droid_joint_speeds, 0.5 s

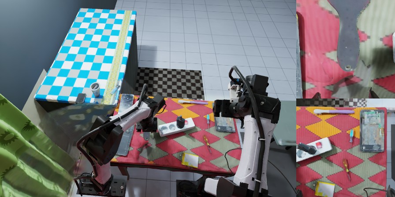R joints -13 78 99 -85 -5 -11, 277 -275 307, 46 0 -89, 0 -100 0, 92. L joints -34 104 77 -66 0 -38, 262 50 75, -4 3 -100, 7 -100 -3, 50. Camera -104 24 937, 55 3 -83, 7 -100 1

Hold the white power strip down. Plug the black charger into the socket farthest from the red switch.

[0.00, 0.00, 0.00, 0.00, 0.00, 0.00, 0.00, 0.00, 0.00, 0.00, 0.00, -0.01, 0.00, 0.44]
